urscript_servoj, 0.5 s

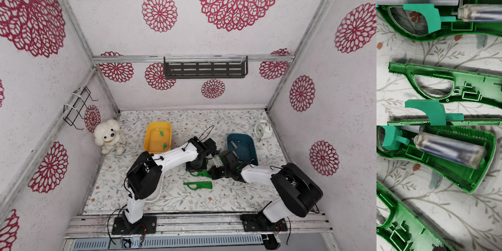R joints 35 89 33 3 -20 23, 248 -70 15, 28 58 -77, 37 -80 -47, 0. L joints -52 112 91 -64 -4 -52, 242 11 69, 7 1 -100, 0 -100 -1, 12. Camera -121 56 880, 64 -1 -77, -2 -100 0
servoj([0.6037, 1.5570, 0.5754, 0.0552, -0.3438, 0.4081]) # right
rq_move(255) # right
servoj([-0.9161, 1.9603, 1.5857, -1.1247, -0.0634, -0.9116]) # left
rq_move(222) # left

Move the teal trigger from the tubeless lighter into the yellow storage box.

servoj([0.6103, 1.5609, 0.6626, -0.0175, -0.3342, 0.4164]) # right
servoj([-0.7494, 1.9140, 1.6805, -1.2758, -0.0457, -0.6511]) # left
rq_move(255) # left
